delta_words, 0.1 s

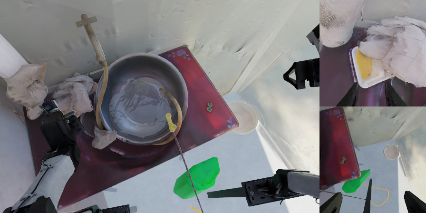R 399 466 317, -9 87 48, 98 0 19, 92. L -349 691 267, -42 60 68, 85 0 52, 42. Camera 771, 0 91 42, 100 0 0

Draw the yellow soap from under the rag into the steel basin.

R right 0 L left 7 down 12 away 8 tipnear 1 ccw 17 tipright 1 close 3
